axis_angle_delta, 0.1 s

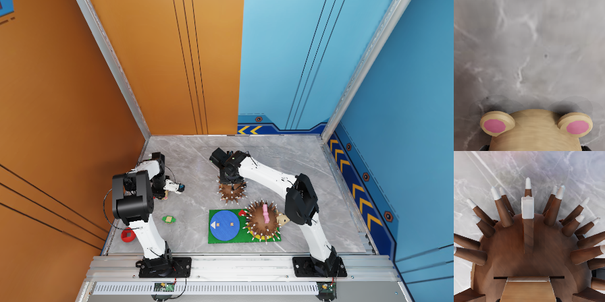R 346 42 118, 35 2 -94, 6 -100 0, 31. L 329 395 23, 1 18 -98, -100 8 0, 60. Camera -124 56 884, 65 0 -76, 0 -100 -1

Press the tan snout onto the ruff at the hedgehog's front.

right position: -0.2 -0.1 -0.1; rotation: -0.39 0.92 -0.05 0.1; gripper: 0.0
left position: 0.0 0.0 2.8; rotation: -0.81 -0.58 -0.01 0.5; gripper: 1.9
